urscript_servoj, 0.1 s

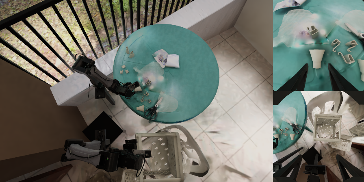R joints -13 77 99 -85 -6 -12, 275 -268 314, 44 3 -90, 3 -100 -2, 92. L joints -30 78 26 -3 -31 -39, 292 171 50, 67 22 -71, 31 -95 0, 53. Camera 279 -166 1180, 2 27 -96, 100 -7 0
servoj([-0.2207, 1.3479, 1.7210, -1.4875, -0.1100, -0.2124]) # right
rq_move(0) # right
servoj([-0.5253, 1.3663, 0.4463, -0.0541, -0.5416, -0.6743]) # left
rq_move(108) # left

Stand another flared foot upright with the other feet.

servoj([-0.5112, 1.4181, 0.4004, 0.0350, -0.5263, -0.6597]) # left
rq_move(112) # left
